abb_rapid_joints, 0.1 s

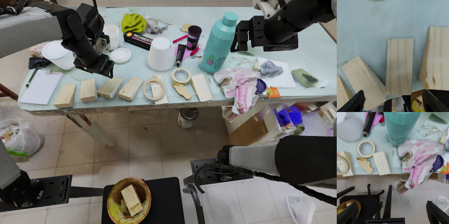R joints -13 77 97 -85 -5 -11, 270 -357 298, 43 -1 -90, -2 -100 0, 93. L joints -29 118 102 -63 -2 -6, 389 102 99, 17 -6 -98, -38 -92 -1, 77. Camera -43 -80 580, 45 -10 -89, -12 -99 6
T_ROB_R: MoveAbsJ [-13.4,77.3,97.2,-84.8,-5.3,-10.9], vmax, fine, tool0;
T_ROB_R: g_MoveTo 93.1;
T_ROB_L: MoveAbsJ [-28.7,118.4,101.6,-62.9,-1.7,-6.2], vmax, fine, tool0;
T_ROB_L: g_MoveTo 76.6;

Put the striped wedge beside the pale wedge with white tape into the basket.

T_ROB_R: g_MoveTo 93.2;
T_ROB_L: MoveAbsJ [-29.3,119.7,100.0,-61.0,-0.8,-4.0], vmax, fine, tool0;
T_ROB_L: g_MoveTo 77.3;
